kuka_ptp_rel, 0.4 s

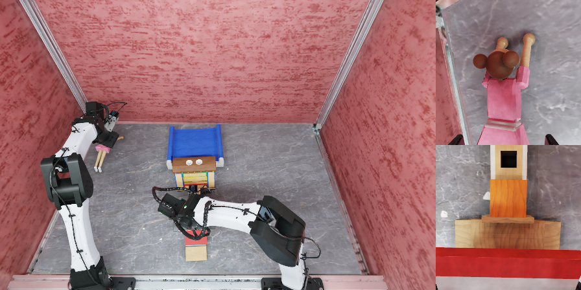R joints 64 109 76 -48 18 59, 211 17 53, 34 1 -94, 7 -100 1, 95. L joints 10 132 117 -45 -8 30, 555 426 100, 46 23 -86, -22 -91 -36, 61. Camera -126 -62 893, 64 0 -77, 0 -100 0

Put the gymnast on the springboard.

R: PTP_REL {A1 -0.12, A2 -0.02, A3 -0.04, A4 0.05, A5 -0.18, A6 -0.11}
R: GRIP(96.0)
L: PTP_REL {A1 0.45, A2 2.90, A3 1.16, A4 1.75, A5 0.22, A6 0.38}
L: GRIP(61.6)
